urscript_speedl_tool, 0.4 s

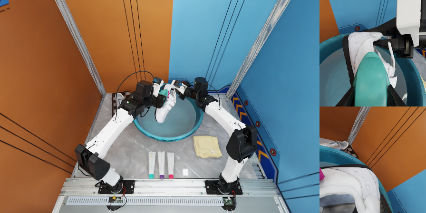R 84 556 614, -76 20 62, 44 -55 71, 22. L 14 538 513, 58 48 66, 80 -16 -58, 43. Camera 882, 0 77 64, 100 0 0

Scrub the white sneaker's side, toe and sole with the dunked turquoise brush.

speedl(in_tool([0.002, 0.004, -0.002, -0.01, 0.01, 0.00]), a=5) # right
rq_move(255) # right
speedl(in_tool([0.109, -0.015, 0.028, 0.04, 0.15, -0.01]), a=5) # left
rq_move(255) # left
